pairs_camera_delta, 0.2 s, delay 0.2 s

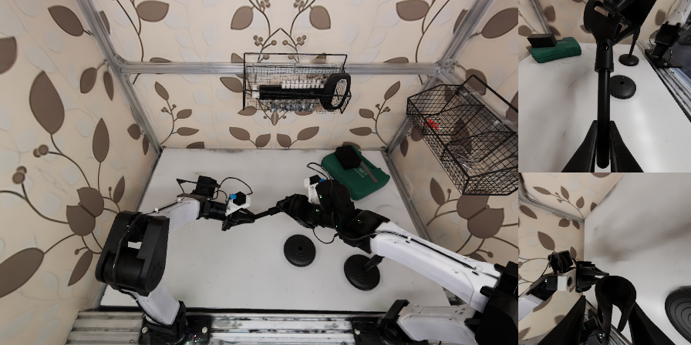R 81 109 690, -68 -4 73, 61 51 60, 51. L -28 154 759, 92 26 30, -1 77 -64, 16. Camera 802, 0 -63 -77

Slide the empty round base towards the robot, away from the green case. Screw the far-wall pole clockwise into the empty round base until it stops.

R: position x=+5 y=+5 z=+5 rotation rx=-0.4 ry=+1.4 rz=-1.4 grip=-51 | L: position x=-1 y=-1 z=-1 rotation rx=+0.1 ry=+0.1 rz=-0.2 grip=-16
